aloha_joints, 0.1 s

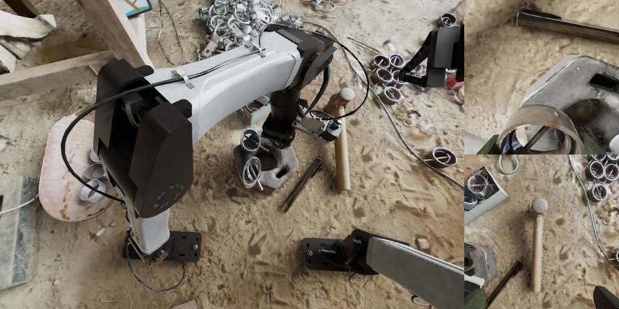R joints -13 77 98 -83 -6 -12, 280 -272 307, 49 1 -87, 2 -100 1, 92. L joints -44 117 101 -69 12 73, 276 -80 105, -7 -21 -98, -89 45 -3, 66. Camera 38 26 542, 38 6 -92, 5 -100 -4
[-0.764, 2.038, 1.766, -1.203, 0.203, 1.276, 0.71, -0.218, 1.344, 1.707, -1.440, -0.113, -0.214, 1.00]

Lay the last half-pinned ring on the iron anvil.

[-0.780, 2.078, 1.731, -1.159, 0.222, 1.294, 0.27, -0.218, 1.344, 1.707, -1.440, -0.113, -0.214, 1.00]
